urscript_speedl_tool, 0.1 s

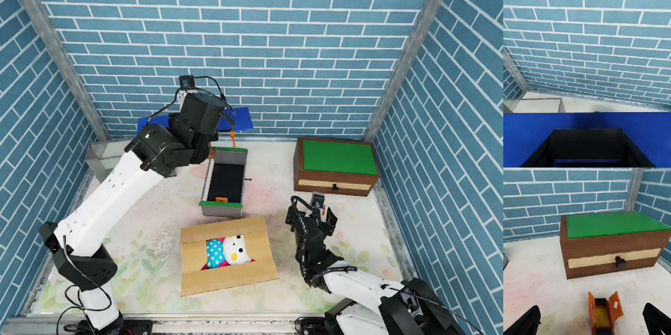R 203 731 450, 25 23 94, 97 0 -26, 94. L -132 446 531, -17 34 92, 98 -1 18, 56. Camera 875, 2 77 64, 100 -2 0

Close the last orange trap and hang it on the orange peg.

speedl(in_tool([-0.073, 0.037, 0.002, 0.03, -0.15, 0.00]), a=5) # right
rq_move(0) # right
speedl(in_tool([0.000, 0.000, 0.000, 0.00, 0.00, 0.00]), a=5) # left
rq_move(216) # left
